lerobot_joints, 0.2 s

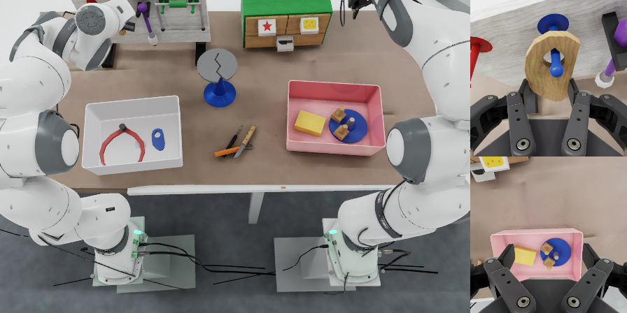R joints 1 -3 -1 -93 -1 92 8, 547 -395 356, 6 -2 -100, -11 -99 2, 87. L joints 8 -3 -13 -128 34 166 -22, 666 393 220, 67 13 -73, -7 -97 -24, 52. Camera -192 -12 1110, 38 1 -92, 0 -100 -1
{"right_j1.pos": 1.2, "right_j2.pos": -3.3, "right_j3.pos": -0.9, "right_j4.pos": -93.1, "right_j5.pos": -1.5, "right_j6.pos": 92.2, "right_j7.pos": 8.0, "right_grip.pos": 100, "left_j1.pos": 8.3, "left_j2.pos": -3.1, "left_j3.pos": -12.8, "left_j4.pos": -128.4, "left_j5.pos": 33.6, "left_j6.pos": 166.3, "left_j7.pos": -21.8, "left_grip.pos": 60}

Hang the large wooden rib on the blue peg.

{"right_j1.pos": 1.2, "right_j2.pos": -3.3, "right_j3.pos": -0.9, "right_j4.pos": -93.1, "right_j5.pos": -1.5, "right_j6.pos": 92.2, "right_j7.pos": 8.0, "right_grip.pos": 100, "left_j1.pos": 8.5, "left_j2.pos": -1.1, "left_j3.pos": -12.9, "left_j4.pos": -126.7, "left_j5.pos": 33.7, "left_j6.pos": 166.6, "left_j7.pos": -21.9, "left_grip.pos": 13}
